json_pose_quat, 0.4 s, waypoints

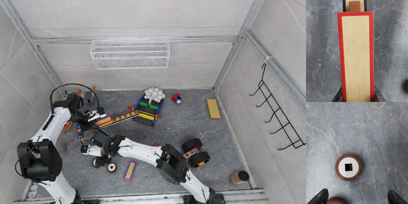R 224 216 75, 7 51 -86, 100 -5 5, 76. L 381 251 132, 15 -41 -90, -94 -35 0, 31. Camera -67 -30 912, 61 -4 -79, -5 -100 2
{"right": {"position": [0.224, 0.216, 0.075], "rotation": [0.165, -0.695, -0.667, -0.212], "gripper": 0.076}, "left": {"position": [0.381, 0.251, 0.132], "rotation": [0.128, 0.800, -0.556, 0.184], "gripper": 0.031}}

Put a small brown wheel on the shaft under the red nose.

{"right": {"position": [0.214, 0.223, 0.055], "rotation": [0.180, -0.675, -0.694, -0.173], "gripper": 0.077}, "left": {"position": [0.382, 0.251, 0.137], "rotation": [0.122, 0.800, -0.558, 0.186], "gripper": 0.000}}
